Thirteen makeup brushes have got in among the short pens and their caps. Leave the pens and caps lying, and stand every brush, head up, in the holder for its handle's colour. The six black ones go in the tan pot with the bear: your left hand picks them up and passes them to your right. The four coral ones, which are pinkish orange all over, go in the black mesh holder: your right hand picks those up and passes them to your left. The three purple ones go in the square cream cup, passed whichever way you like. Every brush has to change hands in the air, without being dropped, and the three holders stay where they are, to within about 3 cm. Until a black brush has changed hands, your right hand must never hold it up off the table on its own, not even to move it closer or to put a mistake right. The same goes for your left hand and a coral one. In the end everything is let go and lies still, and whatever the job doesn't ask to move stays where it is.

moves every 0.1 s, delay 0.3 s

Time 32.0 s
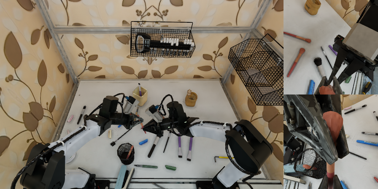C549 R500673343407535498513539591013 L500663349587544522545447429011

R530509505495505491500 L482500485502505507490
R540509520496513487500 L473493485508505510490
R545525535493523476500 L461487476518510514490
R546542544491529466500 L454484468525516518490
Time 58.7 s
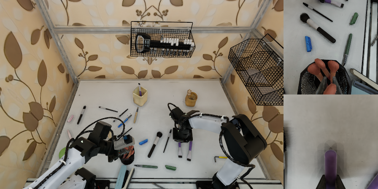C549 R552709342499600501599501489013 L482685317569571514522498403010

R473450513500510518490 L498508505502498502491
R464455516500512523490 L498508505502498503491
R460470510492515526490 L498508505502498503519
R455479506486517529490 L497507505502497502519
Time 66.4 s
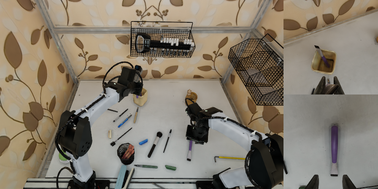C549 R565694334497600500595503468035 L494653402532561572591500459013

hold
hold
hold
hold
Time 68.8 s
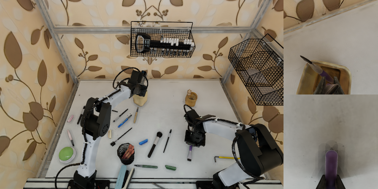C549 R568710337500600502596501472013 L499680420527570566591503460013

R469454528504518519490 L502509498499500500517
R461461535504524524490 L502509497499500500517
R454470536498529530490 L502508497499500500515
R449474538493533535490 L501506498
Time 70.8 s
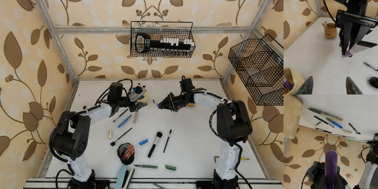C549 R521674380409541499511523403013 L505664380590531531528513405050

R494489505501497507490 L503482488505507496500
R494489504501497507490 L502484489504506497500
R494489504501497507490 L501485489503505497500
R494490504501497507490 L501486489502505498500
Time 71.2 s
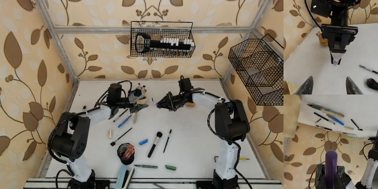C549 R520674381408539498511522403013 L506661378593526527522519404050

R495491503501497506490 L501487491502504498500
R497494502501498504490 L501490494501503499500
R498497500 L500496497
hold
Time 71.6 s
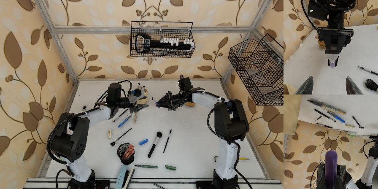C549 R518672381406535497511523403013 L507658376594523524520521404050

hold
hold
hold
L500498502
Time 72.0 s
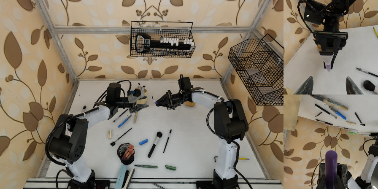C549 R518671382406533496512524404013 L507658375595523522518520404050

L501497502
L501498502
L500499502
hold
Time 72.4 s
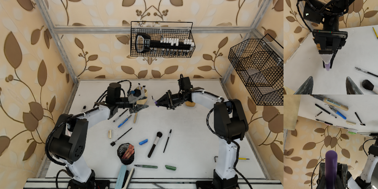C549 R518671382406533496512524404013 L507658375595523522518520404050

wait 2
L505500506501497500500
L510499511502495500500
L522502512502496500500
L534506511500498500500
L533512508499500500500
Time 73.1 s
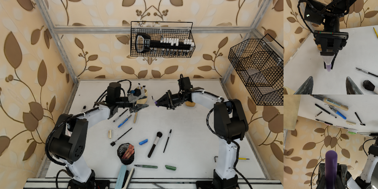C549 R518671382406533496512524404013 L507657376594523524519521404050

L524515507497500501500
L512512506498498501492
L506507506499498500492
L504507504499498500488
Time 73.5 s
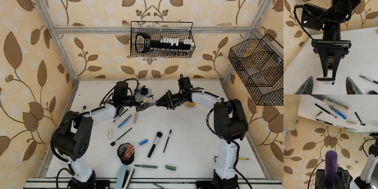C549 R518671382406533496512524404013 L517657376595523522517522404050

L504508504499499500492
L504508504498499500489
L504508504498499500493
L503507503498499500468
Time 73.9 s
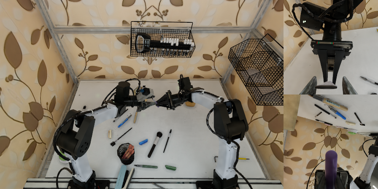C549 R518671381406533496512524404013 L517657377595522523518523404035

L502504502499499500471
L502502500500500500483
L502502500500500500483
L501502500500500500483
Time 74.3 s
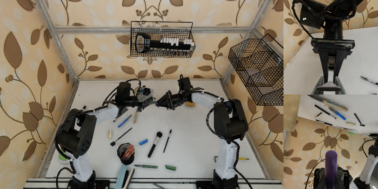C549 R518672381406533496512524404013 L518659378594523523519521404018

hold
R501499498499499500521
R501500496498499500521
R507497492498497500516 L495504497497498502490
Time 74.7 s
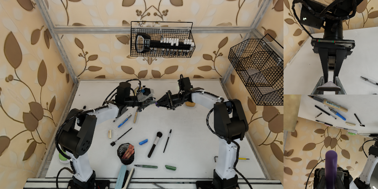C549 R518672382406533497512524404013 L518659378595523523519521404018

R514494489498496500500 L488506496494497503490
R522489496500498501500 L475508508485486507490
R527484506502500502500 L463509519478475510490
R524483510503501503500 L450504532473460513490
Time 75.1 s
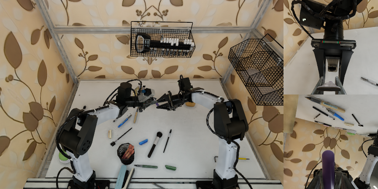C549 R519673379407535494514520403032 L519660378594524524519521404017

R516484509503501503500 L440497542470449516490
R506489503502499503500 L436493545472443517490
R502490501501499503500 L433495542474441518490
R502490502501499503500 L438490535481447514490
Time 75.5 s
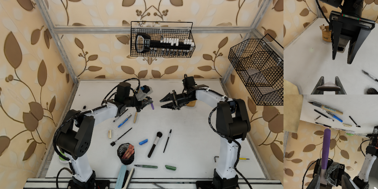C549 R526671382407536497512522403032 L510663386581542542545503411017

R502490502502499504500 L445485529487455511490
R501490502502499504500 L461489521492469507490
R501490502502499504500 L475495513494480505490
R501491502502499503500 L484502504495489504490
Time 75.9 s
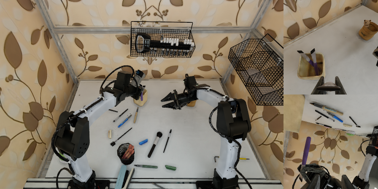C549 R526671381407536496512521403032 L496654401546557568584499445017

R501493502 L489504499496494503490
R501497501 L492503497497497502490
L493501497498498502490
R502501500 L494501498
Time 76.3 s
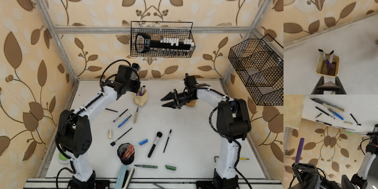C549 R526668382406534496513524404032 L491653405533560573591499459017

R501502500 L494500498
R501502500 L496499498
L496498499
L497497500
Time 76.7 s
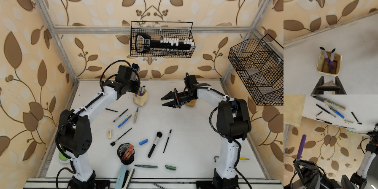C549 R526668382406533496513524404032 L491654404532562572592500460017

L498496500
L498496500
L499496500
L499497500
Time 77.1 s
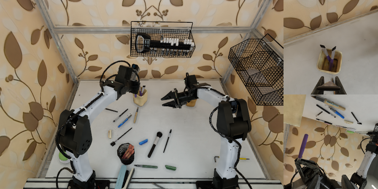C549 R526668382406533496513524404032 L490654404531563571592500460017

L500497500
L500497500
L500497500
L500497500
L500497500
L500497500
L500497500
L500497500
L500497500
L502497505
L505497510
L512497522502500499490
L519506533
L520517537499500500490
L519523533498500501490
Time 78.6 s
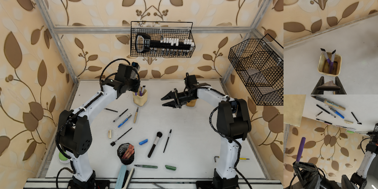C549 R526668382406533496513524404032 L491647406533558575592500460017

L514530520496501501490
L511531513496501501490
L509547508494501502490
L509562507492501503490
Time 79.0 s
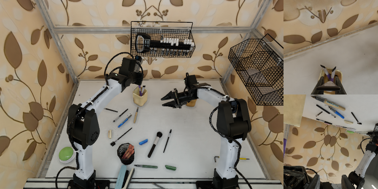C549 R526668382406533496513524404032 L496648417533556576592500460017

L508579506489501504490
L507591504487501505490
L506585502487501505490
L506574501489501505490
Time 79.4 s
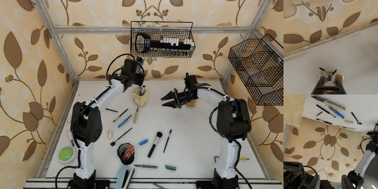C549 R526668382406533496513524404032 L497656419532559574592500460017

L505554500492501503490
L505543498494501502490
L504535497495501502490
L504531497495501502490
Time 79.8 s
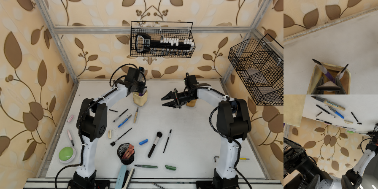C549 R526668382406533496513524404032 L497674420529567568592501460017

L504531496495501502490
L504531496494501502490
L503531496494501502517
L503531496494501502517
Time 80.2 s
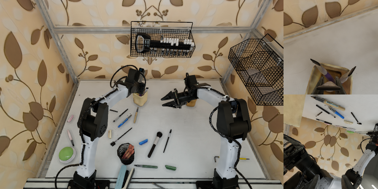C549 R526668382406533496513524404032 L497675420529567568592501460017

L503527495495501501515
L502518495497501501500
L498497490497500500500
L495478485497500500500
L494463477496499500500
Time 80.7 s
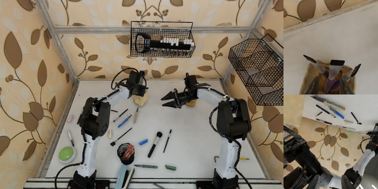C549 R526668382406533496513524404032 L498683419528571565592501460033

L495448469496499499500
L500456453490499498500
L503473441483498498500
L506497422474495500500
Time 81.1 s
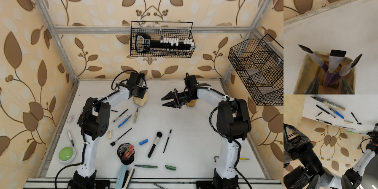C549 R526668382406533496513524404032 L497682415526575561591500460033

L505518406465492501500
L504527392461490504500
L502526387460488506500
L502519389465490510500
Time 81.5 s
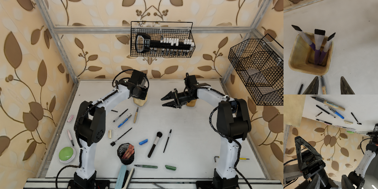C549 R526668382406533496513524404032 L501678397526584548592493462033

L503515392470493513500
L507518401476500516500
L509521411481505517500
L510516429487508515500
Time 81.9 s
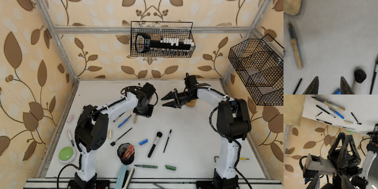C549 R526668382406533496513524404032 L507688365516597518594490469033

L509514444491509513500
L501513462494507511500
L496509474496504510500
L490504486497501508500
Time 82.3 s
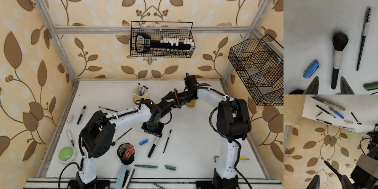C549 R526668382406533496513524404032 L517693340508600504591495458033

L486502492497499507500
L485501495497498507500
L484501495497498507500
L484501495497498507500
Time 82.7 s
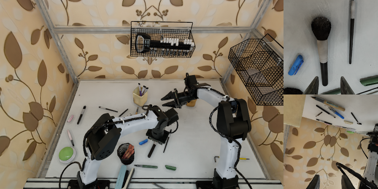C549 R526668382406533496513524404032 L520695335506600503588496453033

L485501495497498507500
L486500496498498506500
L489500497498498505500
L493500498499499503500
L496499499
hold
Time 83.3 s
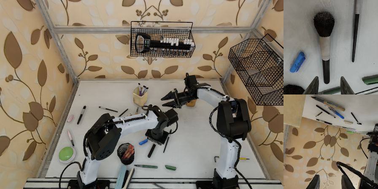C549 R526668382406533496513524404032 L517695334502600501589499454033

hold
hold
hold
hold
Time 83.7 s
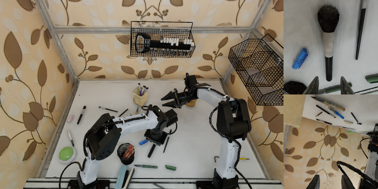C549 R526668382406533496513524404032 L516695334500600501589501454033

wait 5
L509506504503499495500
L517512506506498490500
L503530494503499495500
L488541482500500500500
L487531482
L495516488500501499500
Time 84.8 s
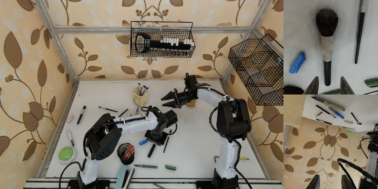C549 R526668382406533496513524404032 L517701334503600503590499456033

L505504498502500497500
L503505497
R500500501 L500505496
R500499502501500500500 L498504495
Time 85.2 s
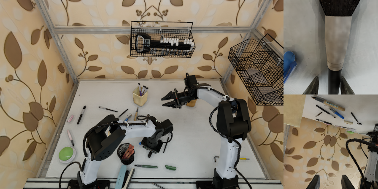C549 R526668382406533496513524404032 L512710330499600500589501455033

R498497501507499500517 L498504494
R496494501512497501517 L497504494
R492492500523494502509 L497504494
R489489500531492503500 L497504494
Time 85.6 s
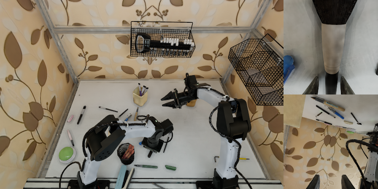C549 R526669382406533496513524404040 L513710330500600501590500456033

R489487498540490503500 L494505492498501503466
R487482496547489504500 L492505491497501504466
R493476496552490504500 L491495490495503504485
R499473498554491504500 L491486489494505504485
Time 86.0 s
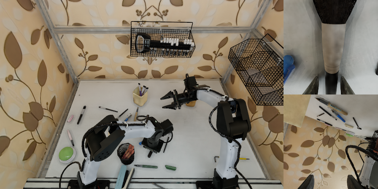C549 R526672382406533497517539410048 L513710330501600503590501455016

R504473501555493503500 L503471494495514499485
R508474503555494502500 L518456500497523491490
R509476501555494501500 L534448512499530479490
R512475502556495501500 L543445520500533469490
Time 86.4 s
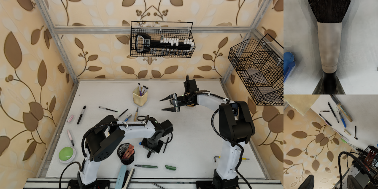C549 R525671379405531501522571434048 L511709328498600500588502453015

R509475499557494501500 L520454524496525467490
R506474497557494500500 L497464527493516468490
R499473493558492500500 L480466526492508468490
R494473490558491500500 L476465521492504467490
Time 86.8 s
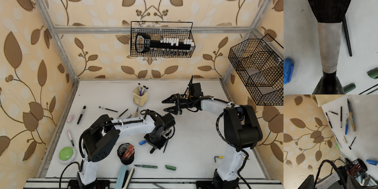C549 R529671377405528509524592469048 L519698332516599495572485432015

R488473485558489500500 L481459517494503463490
R483473482557488500500 L485455515497503460490
R477473477552486501500 L490451517505508456490
R475475474548486502500 L495448520513512453490
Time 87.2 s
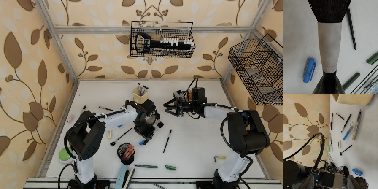C549 R529670372404524513526596512048 L507692341540591486567461437016

R477478476540488503500 L506454523520516457490
R479480479533489503500 L514459525524519462490
R485480486525492503500 L519468519521517472490
R489481490519494503500 L520476512515514480490
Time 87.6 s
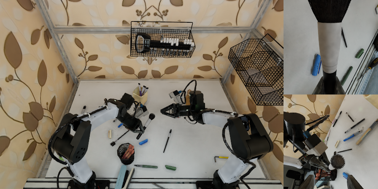C549 R523669364402520508521584549048 L499684347568572488550442436016

R493482493514496503500 L515481508510509486490
R494482495512497502500 L512481508508506488490
R495482496511498502500 L510480508507505489490
R495482496510498502500 L509481507506505490490
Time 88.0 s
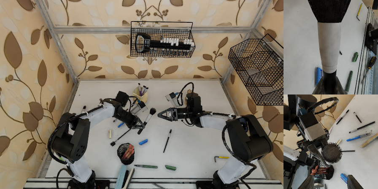C549 R520669361402519505518578560048 L502681350577562488533444424016

R496482497509498503500 L508482506505504491490
R496482497509498503500 L508483506505504491490
R497485498508499502500 L507485506504503492490
R498490498505499501500 L505489504502502494490
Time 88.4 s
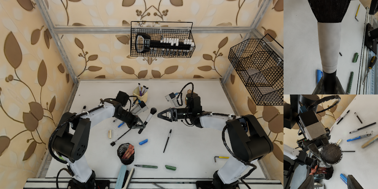C549 R519668360402519504517576562048 L503680350579560488530445422016

R499495499 L503494502501501497490
L501498500
hold
hold
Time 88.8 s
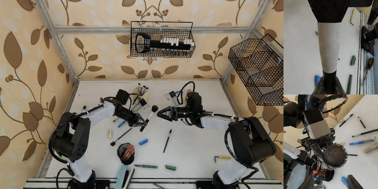C549 R519664359402517504515572568048 L505677351582555488524446419016

hold
R494499506500503500500
R488497511501505501500
R476500510501504500500
R467504508500502500500
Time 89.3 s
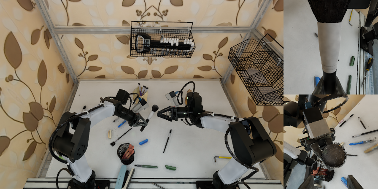C549 R518664359402517504515572568048 L505676351583555487524446419016

R470507507498500499500
R478506508
R490502510499502500495
R495501510499503500495
